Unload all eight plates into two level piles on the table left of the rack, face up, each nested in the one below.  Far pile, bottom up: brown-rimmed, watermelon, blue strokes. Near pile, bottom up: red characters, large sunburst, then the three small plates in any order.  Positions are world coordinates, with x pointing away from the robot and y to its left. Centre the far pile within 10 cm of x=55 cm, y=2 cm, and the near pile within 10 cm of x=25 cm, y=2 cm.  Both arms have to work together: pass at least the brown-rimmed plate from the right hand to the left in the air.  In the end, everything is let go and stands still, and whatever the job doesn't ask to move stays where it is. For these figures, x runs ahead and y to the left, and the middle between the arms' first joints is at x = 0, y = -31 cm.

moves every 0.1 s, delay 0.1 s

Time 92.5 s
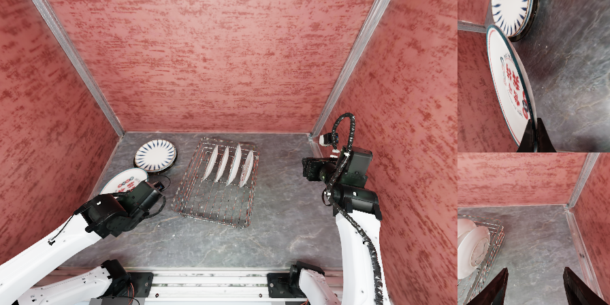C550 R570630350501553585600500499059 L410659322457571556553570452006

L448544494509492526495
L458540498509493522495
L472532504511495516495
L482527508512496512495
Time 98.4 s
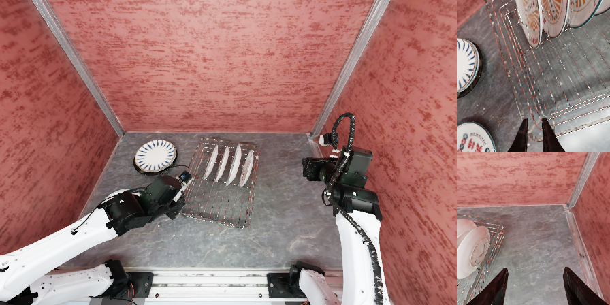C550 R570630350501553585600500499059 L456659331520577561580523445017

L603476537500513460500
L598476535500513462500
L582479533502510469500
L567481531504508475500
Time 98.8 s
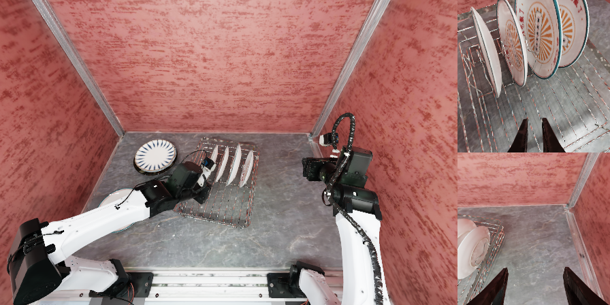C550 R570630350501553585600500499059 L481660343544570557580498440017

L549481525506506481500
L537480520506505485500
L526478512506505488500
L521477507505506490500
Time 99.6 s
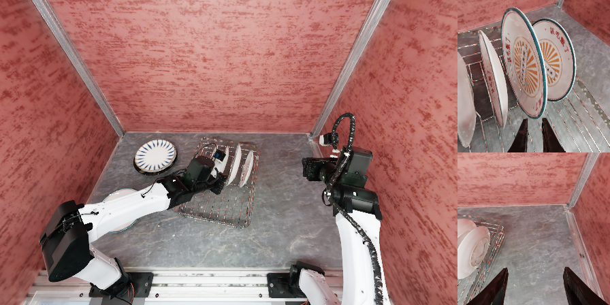C550 R570630350501553585600500499059 L493660352553561559579489440017

L514484501502506493500
L514485500502506494500
L514485500502507494500
L515485500502507494500
L515485499502507494500
L515485499502507494500
L515485499502507494500
L515485499502507494500
L515485499502507494500
L515485499502507494500
L513487499502506495500
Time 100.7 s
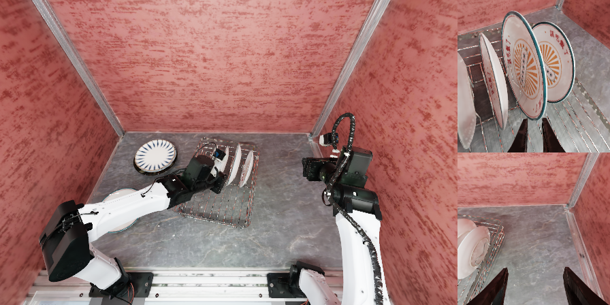C550 R570630350501553585600500499059 L494659352554560559579488440017

L509492499502505496500
L505497499501503498500
L503500499
hold
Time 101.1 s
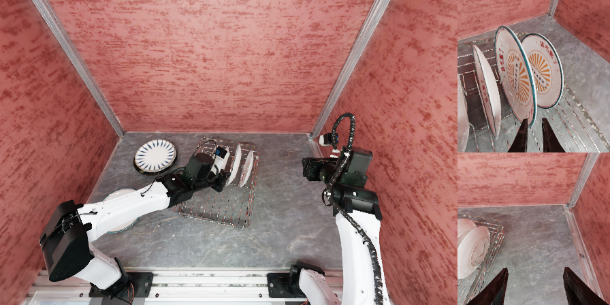C550 R570630350501553585600500499059 L497656352559556558576485437017

L501501499
L501502499
L501502499
L501502500
L503503501500501501521
L504505503500501501521
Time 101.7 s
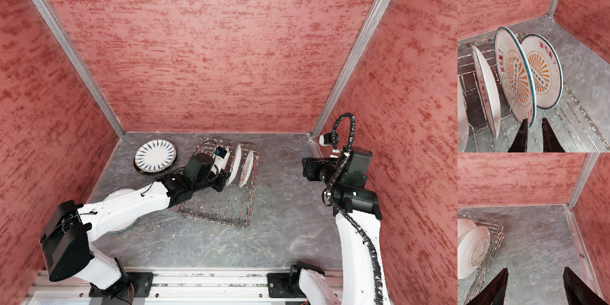C550 R570630350501553585600500499059 L497656352559556558576485437022

L508508508500501501512
L511509511
L513510513501500500500
L513509514
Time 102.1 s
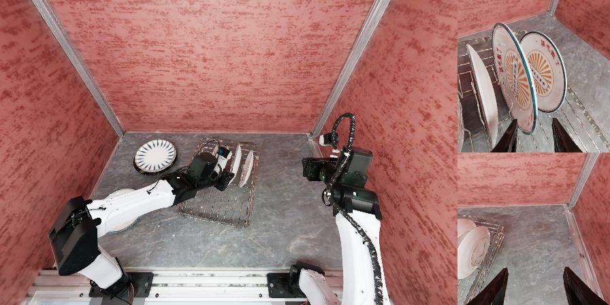C550 R570630350501553585600500499059 L499659355558558557576486437038

L511506511
L509503509
L505499506
L503498504
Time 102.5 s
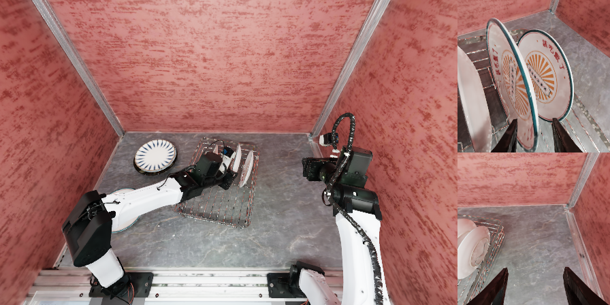C550 R570630350501553585600500499059 L502662358558558557576486437038

L502497502
L501498501
hold
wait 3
L501499501501500500462
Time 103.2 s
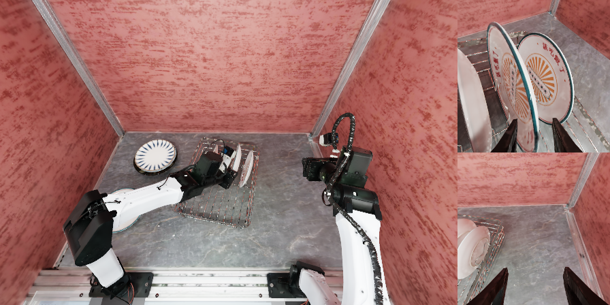C550 R570630350501553585600500499059 L502662359558557558576485437038

L500500501501500500462
L500500501501500500485
L499500501501501501495
L499500501501501501495
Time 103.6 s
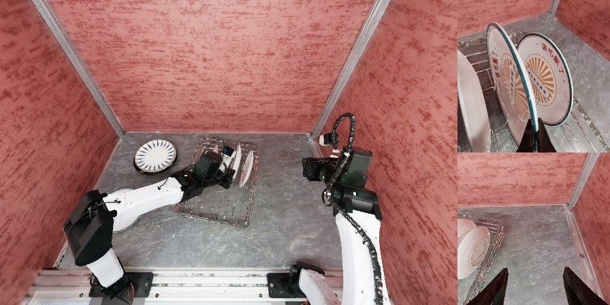C550 R570630350501553585600500499059 L503662358559557558576485437006

L500500501501501501495
L501486504504500496495
L502471507507500492495
L501456509509501486495
L500440510511501480495
L501425508511501479495
L503413503512501480495
L506391495517501482495
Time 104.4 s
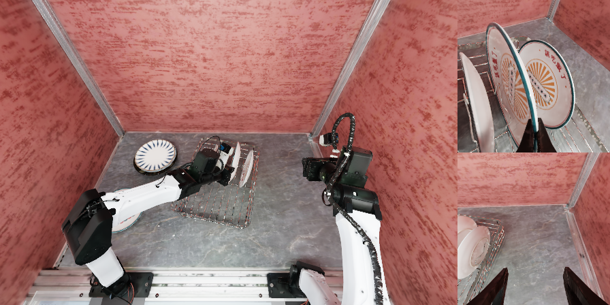C550 R570630350501553585600500499059 L502659361562554557575479438006

L507372490523501483495
L504357478527501485495
L499354469530500489495
L493361460529500494495
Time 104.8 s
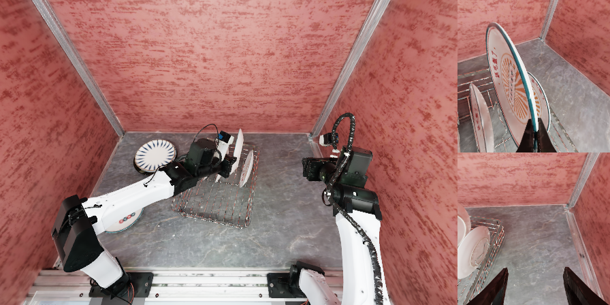C550 R570630350501553585600500499059 L504638359566544561573480435006

L486370457527499497495
L467401461520496506495
L449428466514493514495
L424466471506488525495
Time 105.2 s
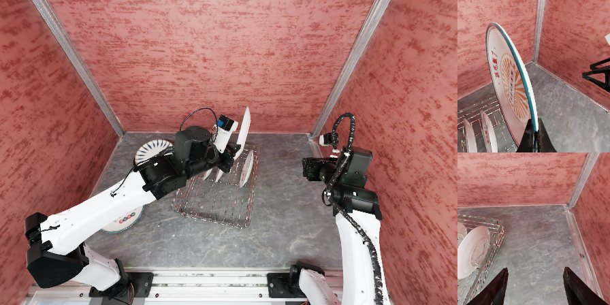C550 R570630350501553585600500499059 L504609347568534565571494429006

L407494474500485533495
L394512475496482539495
L387519475493481543495
L384520475494481543495
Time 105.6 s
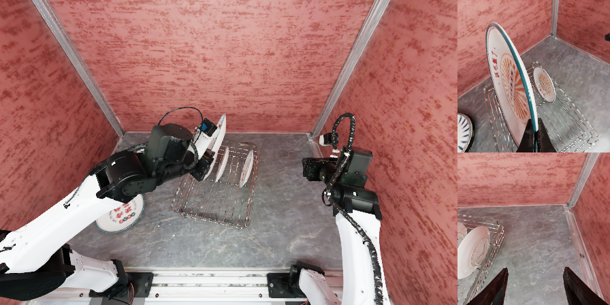C550 R570630350501553585600500499059 L481610339546556568575516436006

L383520474495482543495
L388527473497485541495
L394534475499487538495
L404547478501489536495
